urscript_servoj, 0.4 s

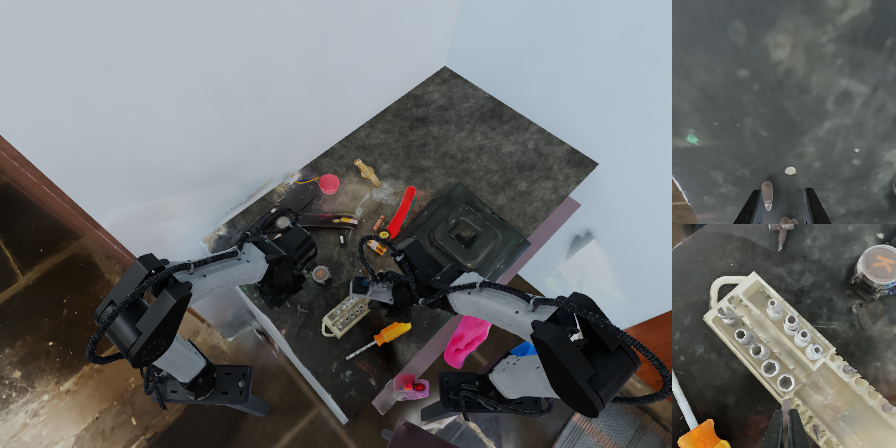R joints 40 81 35 -18 -27 -41, 172 -62 55, 0 60 -80, 100 -3 -2, 4. L joints -40 92 49 -43 -1 -82, 203 144 24, 4 -3 -100, 67 -74 5, 25. Camera -107 -3 936, 49 3 -87, 3 -100 -2
servoj([0.7036, 1.4139, 0.6138, -0.3097, -0.4773, -0.7181]) # right
rq_move(245) # right
servoj([-0.6909, 1.6109, 0.8493, -0.7549, -0.0092, -1.4257]) # left
rq_move(188) # left

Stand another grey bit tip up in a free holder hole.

servoj([0.6933, 1.4172, 0.5967, -0.2922, -0.4676, -0.7334]) # right
rq_move(255) # right
servoj([-0.6907, 1.6423, 0.8311, -0.7519, -0.0014, -1.4255]) # left
rq_move(186) # left
